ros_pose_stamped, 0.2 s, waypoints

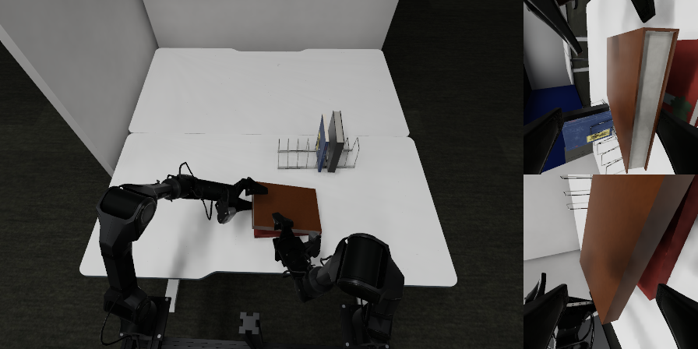R 244 -61 106, 85 36 -39, -41 -4 -91, 97. L 330 3 136, 7 -91 -40, -3 40 -92, 98. Camera -119 -43 964, 55 4 -84, 4 -100 -2
right_pose: {position: {x: 0.2436, y: -0.0611, z: 0.1065}, orientation: {x: -0.666, y: 0.504, z: -0.273, w: 0.478}}
right_gripper: {position: 0.0974}
left_pose: {position: {x: 0.3299, y: 0.0033, z: 0.1361}, orientation: {x: -0.034, y: 0.836, z: -0.547, w: 0.022}}
left_gripper: {position: 0.0980}

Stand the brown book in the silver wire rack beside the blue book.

right_pose: {position: {x: 0.2438, y: -0.0612, z: 0.1064}, orientation: {x: -0.666, y: 0.505, z: -0.273, w: 0.477}}
right_gripper: {position: 0.0972}
left_pose: {position: {x: 0.3301, y: 0.0036, z: 0.1360}, orientation: {x: -0.034, y: 0.837, z: -0.546, w: 0.024}}
left_gripper: {position: 0.0982}
